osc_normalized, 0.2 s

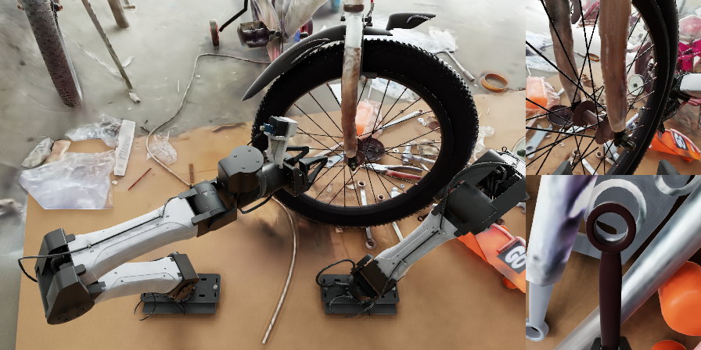R 229 -515 40, 13 10 -99, -89 -42 -16, 11. L 200 -77 327, 55 -83 -8, -74 -53 40, 56. Camera -176 40 843, 54 -2 -84, 0 -100 2

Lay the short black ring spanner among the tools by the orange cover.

[-0.006, 0.002, 0.000, 0.000, 0.000, 0.000, 0.50, 0.000, 0.000, 0.000, 0.000, 0.000, 0.000, -0.19]
